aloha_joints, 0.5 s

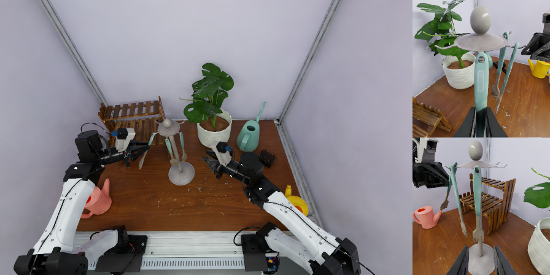R joints 33 55 42 8 -23 -2, 257 -58 320, 55 83 -9, 83 -55 -1, 29. L joints 5 62 61 -25 62 24, 290 176 341, 48 -85 -21, -87 -49 -1, 12. Camera -108 -62 892, 62 0 -78, -1 -100 -1
[0.079, 1.076, 1.063, -0.437, 1.083, 0.422, 0.13, 0.571, 0.963, 0.733, 0.140, -0.395, -0.030, 0.33]

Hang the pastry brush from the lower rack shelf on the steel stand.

[0.068, 1.051, 0.974, -0.251, 1.083, 0.302, 0.00, 0.571, 0.963, 0.733, 0.140, -0.395, -0.030, 0.33]
